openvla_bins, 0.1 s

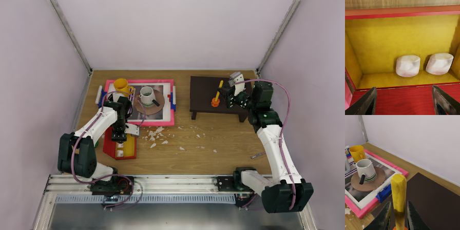R 208 -113 796, -60 -49 64, 78 -54 32, 10. L -260 111 942, -14 56 82, 8 83 -55, 48. Camera 950, 0 -51 -86

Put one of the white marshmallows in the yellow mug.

128 128 128 128 128 128 0 127 128 128 127 128 129 140
